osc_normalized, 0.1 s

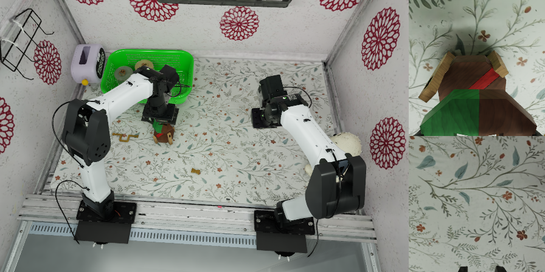R 319 -216 151, 38 7 -92, 16 -99 -1, 22. L 316 140 107, -1 0 -100, -8 -100 1, 75. Camera -164 -44 912, 48 3 -88, 6 -100 0

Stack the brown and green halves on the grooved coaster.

[0.000, 0.000, 0.000, 0.000, 0.000, 0.000, 0.54, -0.004, 0.002, -0.018, 0.000, 0.000, 0.000, -0.46]
